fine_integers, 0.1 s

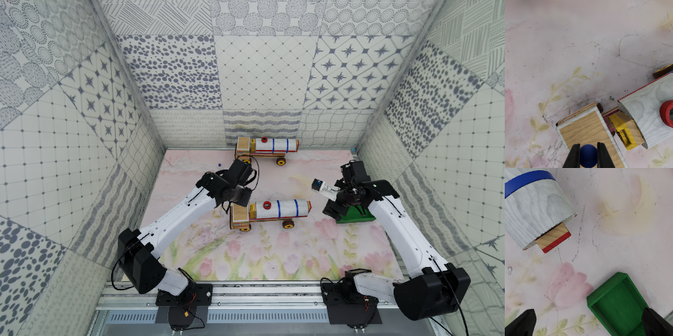R 280 -246 197, 37 16 -91, 83 -50 25, 87. L 302 95 216, 46 -19 -87, -40 -91 -1, 14. Camera -112 59 894, 63 -1 -78, -1 -100 0
27971,-24576,19748,26033,15357,6362,8676,30184,9535,21563,28799,-6106,7672,1432

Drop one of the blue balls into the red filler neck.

27973,-24573,19754,26031,15363,6354,8736,29608,6045,22886,28338,-6939,7738,0
